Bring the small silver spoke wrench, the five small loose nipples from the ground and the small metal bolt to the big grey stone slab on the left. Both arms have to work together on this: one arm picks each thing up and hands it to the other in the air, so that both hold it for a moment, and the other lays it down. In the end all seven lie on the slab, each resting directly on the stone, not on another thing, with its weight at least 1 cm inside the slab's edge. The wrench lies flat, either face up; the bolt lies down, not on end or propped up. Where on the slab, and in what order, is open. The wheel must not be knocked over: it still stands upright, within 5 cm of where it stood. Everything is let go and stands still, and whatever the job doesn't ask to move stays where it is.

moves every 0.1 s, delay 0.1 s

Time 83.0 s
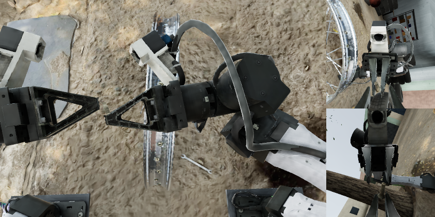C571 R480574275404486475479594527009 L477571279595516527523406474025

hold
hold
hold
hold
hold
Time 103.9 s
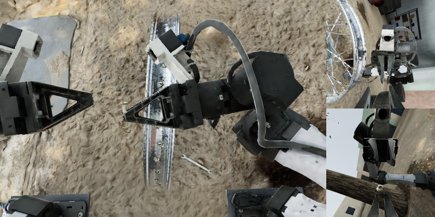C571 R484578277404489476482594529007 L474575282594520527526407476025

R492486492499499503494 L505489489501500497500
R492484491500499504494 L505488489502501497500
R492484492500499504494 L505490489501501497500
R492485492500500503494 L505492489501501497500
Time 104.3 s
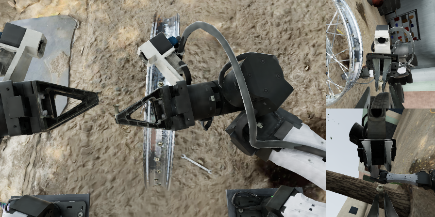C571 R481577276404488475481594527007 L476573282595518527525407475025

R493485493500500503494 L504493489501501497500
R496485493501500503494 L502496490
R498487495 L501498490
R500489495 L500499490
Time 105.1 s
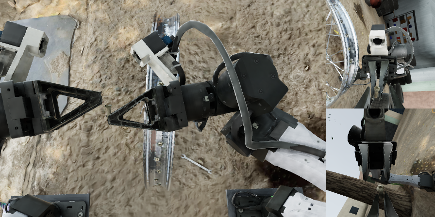C571 R480575275404487475480594528007 L477571280595516528523406474025

R501493496 L500501495
R502495497 L501502498
R502495498 L501501499
R502495498
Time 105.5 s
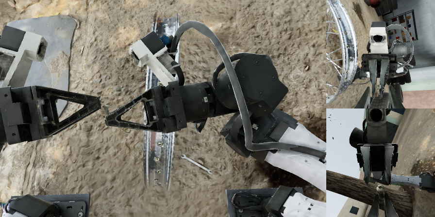C571 R479575274404487475480594528007 L477572279595516527523406474025

R502496498
R502497498
hold
hold
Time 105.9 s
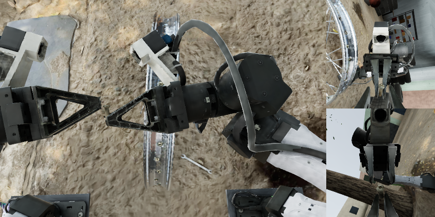C571 R480573274404486475479594528007 L477572279595515527523406474025

hold
hold
L503500500
L506501501
L508501503
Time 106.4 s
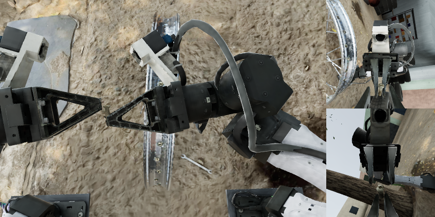C571 R480573274404486475479594528007 L478571278596515525521406473025

L508503506
L508504507499497501500
L506504507499496501500
L503504507499496501500
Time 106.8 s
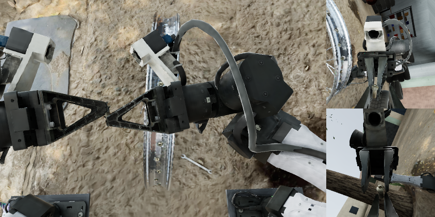C571 R480573274404486475479594528006 L481570277596514525521407471025

L501504506498497501500
L500504506498498501500
L500504506
L500503505
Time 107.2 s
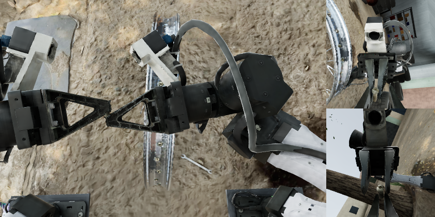C571 R480573274404486475479594528006 L481571278596514525521406472025

L500502504
L499502503
L499501502
hold
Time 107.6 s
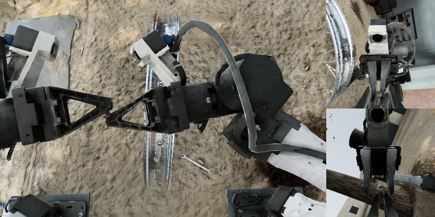C571 R480573274404486475479594528006 L481571279595515526522406473025

hold
hold
hold
hold
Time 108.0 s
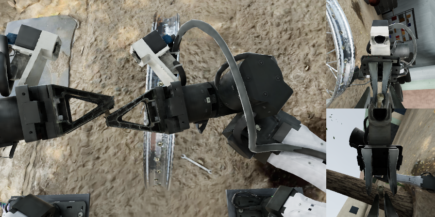C571 R480573274404486475479594528006 L482572280595516526523406474025

hold
L500500499500500500474
L500500499500500500474
L500500499500500500492
L500500500500499500491
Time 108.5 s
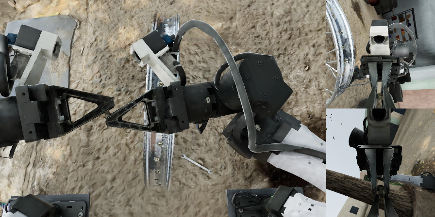C571 R480574274404486475479594528006 L482572280595516526522406474009

L500500500500499500491
hold
hold
hold
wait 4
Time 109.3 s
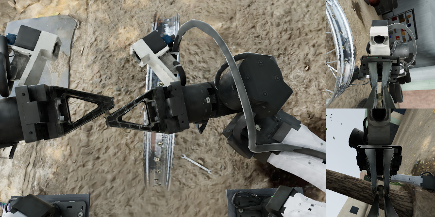C571 R480574274404486475479594528006 L482572280595516527523406474009

R500500501500500500528
R500500500500500500528
R500501500500500500519
hold
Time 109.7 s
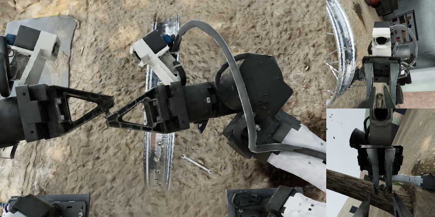C571 R480573274404486475479594528033 L481572280595516528523406474009

L500499498
hold
R504502502 L494501499
R509503503 L488502499500501501491
R517506501500500498500 L481510503499500503491
R524511500500500496500 L477515506499499504491
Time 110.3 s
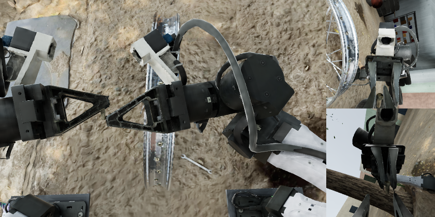C571 R482573274404486475479593529033 L477575282593520530526406480009

R529516495502501494500 L477520510499498505491
R529521492503501493500 L479524511499498505491
R527524490506501493500 L481527514498498505491
R524526489507501493500 L481529516498498505491
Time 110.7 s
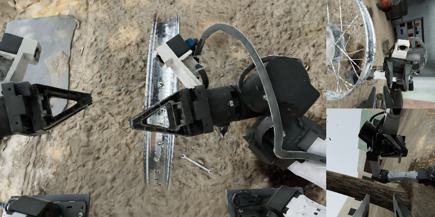C571 R491578272403494478487595529033 L468583286590527536533406488009

R522529490508501493500 L481530518497497505491
R521530490509501493500 L481531519496497505491
R521530492510501493500 L481532519496497505491
R520531492510501493500 L481531518496497505491
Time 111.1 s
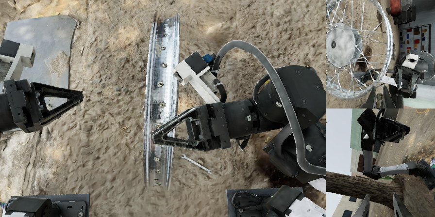C571 R497585269402503479496595532033 L462593292586534539538407498009

R519531493511501494500 L480532517496496505491
R518532494510501494500 L480531517496496505491
R518533495510501494500 L479532517495496505491
R517534496509501493500 L478534518494496506491
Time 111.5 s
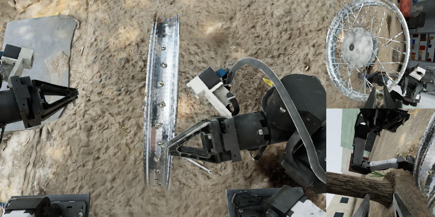C571 R503593267402512482505592538033 L455604297581542541542410509009

R517534498509501493500 L476534518494496507491
R517534499510502494500 L476535518494496507491
R516535500510502494500 L475535518494496507491
R516535501509502493500 L475535517493496508491
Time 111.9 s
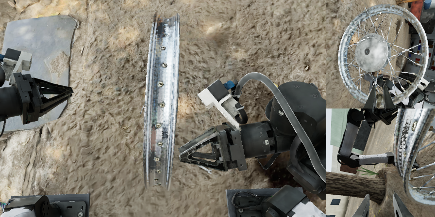C571 R509603266403522485513589544033 L447616303575551541546414522009

R516536503508503492500 L475535517493496508491
R516537504508503492500 L474535518493497508491
R516536504508502492500 L474535518493497508491
R516536504508502492500 L473534518494498509491
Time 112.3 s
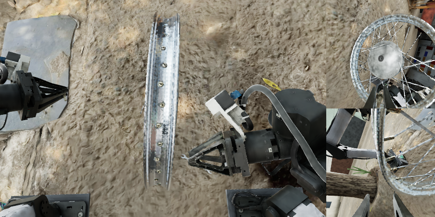C571 R514611266405529489521586547033 L440626307570560539550420533009

R516537504508502492500 L473532518495498509491
R516537503508502492500 L472530520495498510491
R517537503507501492500 L472528522496499510491
R517537502506501491500 L471526524497499510491
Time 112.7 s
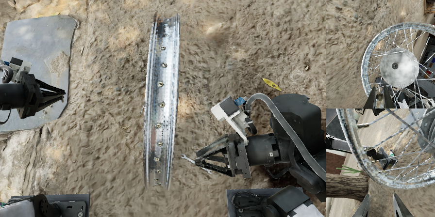C571 R519621267407537493529581551033 L433639311564569533555428543009

R517537502506501491500 L470526525498499510491
R516536501506500491500 L469527525498499511491
R517537501505500491500 L469527525498500511491
R517537500505499491500 L469528525498500511491
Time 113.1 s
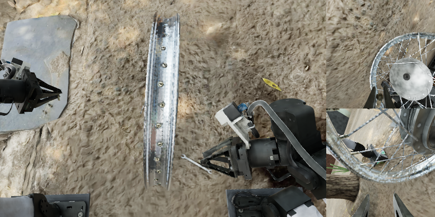C571 R523630268411545497537576554033 L425649316558577528559437550009

R517537498504499490500 L469529525498500511491
R517537497504498489500 L469529524498500511491
R517538497502498489500 L469530524498500511491
R517539497502498489500 L469530524498500511491
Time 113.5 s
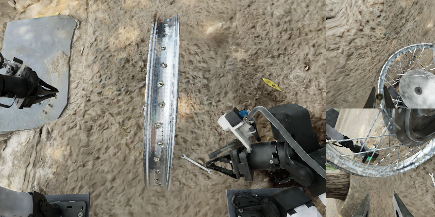C571 R528639268416554499544569557033 L417660321550583524564445554009

R517540496501497488500 L469531523498500511491
R517539494500496488500 L468532523498500511491
R517539493500495487500 L468532523498500512491
R517539492499495486500 L468533523498500512491
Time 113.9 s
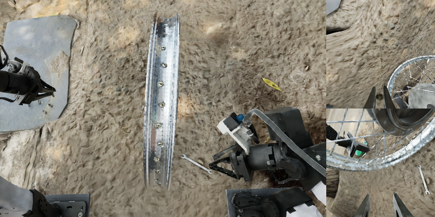C571 R533650268424565497551562560033 L409672327541589519569456557009

R517539491499494485500 L468533522498500512491
R517539491498493484500 L467533522498499512491
R516539491498491483500 L467533522499499512491
R516539492498490482500 L467533522499499512491
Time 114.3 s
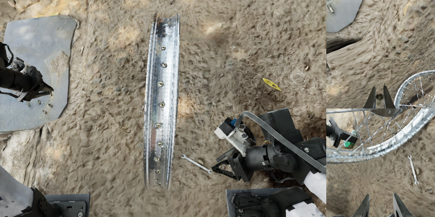C571 R537659267433574493556556561033 L402681332533593517572464559009

R514537492499489482500 L467533521499499512491
R514536492499489482500 L466534521499498512491
R513535493500489482500 L465534521499498512491
R512534494500490481500 L465534521499498512491
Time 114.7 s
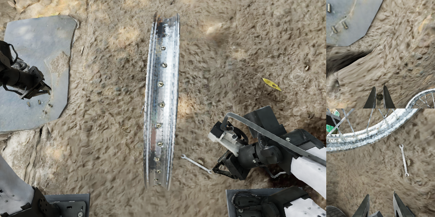C571 R539669267449585487558546567033 L394692337522596516575473561009

R511534494501490481500 L465533521500497513491
R511533496501490481500 L465533521500497513491
R510533498502491480500 L465533521500496513491
R509532500503492480500 L464533521501495513491
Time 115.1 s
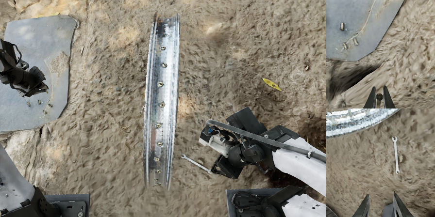C571 R540679268466593484556534575033 L386702343511598516576481562009

R506531503505493481500 L464533520501494513491
R504531506506494482500 L464533519501494513491
R502530507507494483500 L464534519501493513491
R500530508508495484500 L464534519502493513491
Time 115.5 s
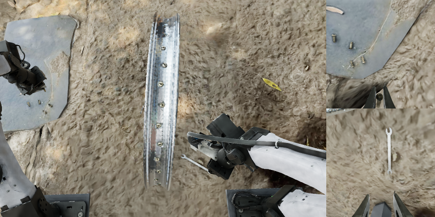C571 R540690269486598488552518584033 L376714350498598518576490565009

R499529508508496487500 L464534518502492513491
R500530507508497488500 L464534517503492513491
R502530505506498490500 L465535516503492513491
R504529503505499492500 L468535513503492512491
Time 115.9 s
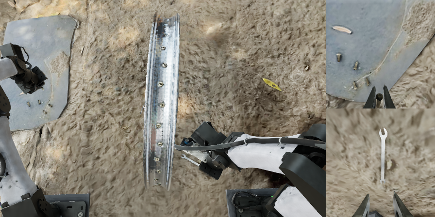C571 R538700271495600496548506587033 L368724356485596522573496568009

R505520501503500494500 L475527508502494509491
R506518499501500495500 L479524505501494507491
R506517497500500496500 L481521506502495506491
R506518496500500496500 L482521508503495506491
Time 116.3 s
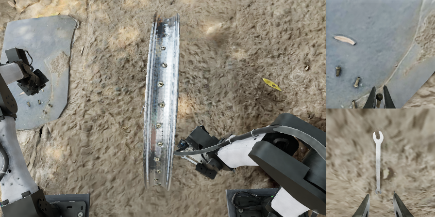C571 R538706272497600498548503588033 L364731358478595523571499571009

R506515495500500496500 L485521504502496505491
R507511495499500496500 L487517502501496504491
R507509495499500496500 L489515501501497503491
R506509496 L489512502501497503491
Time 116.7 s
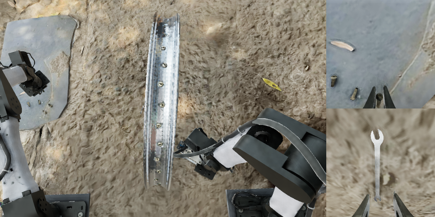C571 R538709272498600499548502588033 L363735359476594523570500572009

R505509496 L489513502501497503491
R506509496 L490514501501497503491
R506509496 L491515500501497503491
R506508495 L491514500501498502491
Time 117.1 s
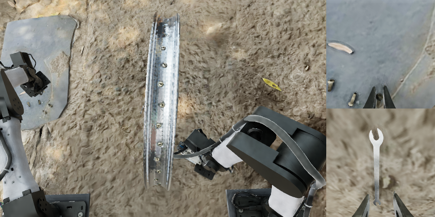C571 R538711272498600499548502588033 L362738359475594523569501572009

R506506495 L491511501501498502491
R506504496 L491508501501498502491
R505504496 L492506502501498502491
R505504496 L492505502501498502491
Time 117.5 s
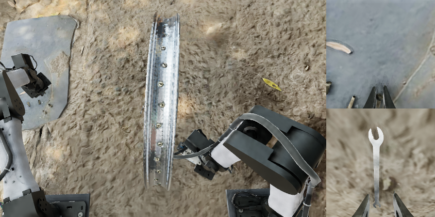C571 R538712272499600499548502588033 L362739359475594523569501572009

R505503496 L492505501501498502491
R504502497 L492506500
R503501498 L494506499
R503501498 L496504499
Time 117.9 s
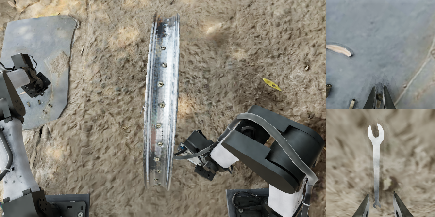C571 R539712272500600499548501588033 L361740359474594523568501573009

R502501498 L498501501
R502500498 L499498502
R502500498 L499498502
R502500499
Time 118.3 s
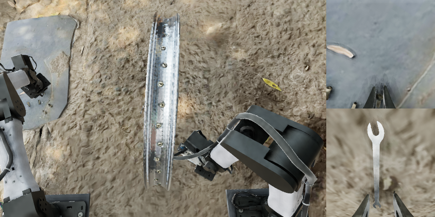C571 R539712271500600498548501588033 L360741359473593523568501574009

R502500499
R501500499
R502500499
R502500498
R501500499
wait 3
R498498497 L500501500
R495496495 L500502500
R495496496
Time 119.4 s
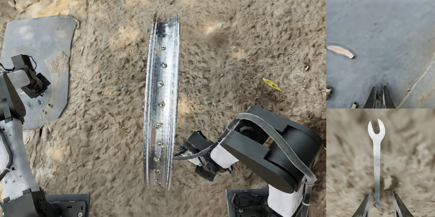C571 R539712270501600498547501588033 L360740359473593524568501574009

R496497499 L501502500
R496497502 L501503498500500500517
R496497502 L501504498499500500517
R496496502 L501504498499500500513
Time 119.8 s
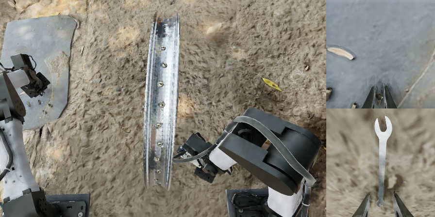C571 R539712270502600498548501588033 L360740360472593524568501574025

R496497502 L501504497
R496497502 L501502498
R497497502
R498503501
